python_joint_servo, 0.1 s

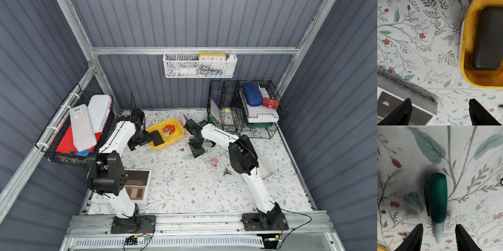R joints 38 137 115 -65 -8 112, 360 11 28, -5 15 -99, -96 -29 1, 40. L joints -3 101 85 -65 -6 -32, 358 304 129, 15 8 -99, 51 -86 1, 73. Camera -123 55 895, 63 -1 -78, -2 -100 0
right.servo_j([0.664, 2.392, 2.011, -1.127, -0.137, 1.951])
right.gripper.move(0.040)
left.servo_j([-0.045, 1.762, 1.475, -1.134, -0.111, -0.556])
left.gripper.move(0.073)

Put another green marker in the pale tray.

right.servo_j([0.665, 2.402, 1.982, -1.081, -0.139, 1.958])
left.gripper.move(0.072)
